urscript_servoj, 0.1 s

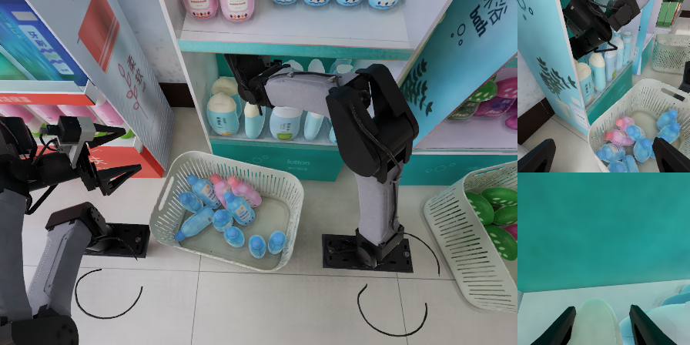R joints 42 118 82 -7 43 27, 462 -52 322, 85 -14 -51, -12 -99 7, 53. L joints 23 31 32 -64 71 63, 150 216 405, 51 -81 -29, -85 -53 -1, 91. Camera -99 -64 905, 39 2 -92, 5 -100 0
servoj([0.7389, 2.0537, 1.4326, -0.1168, 0.7426, 0.4687]) # right
rq_move(108) # right
servoj([0.3959, 0.5356, 0.5578, -1.1186, 1.2445, 1.0995]) # left
rq_move(2) # left

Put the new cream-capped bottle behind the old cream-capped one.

servoj([0.7553, 1.9943, 1.3381, 0.1535, 0.8088, 0.3377]) # right
rq_move(109) # right
rq_move(0) # left
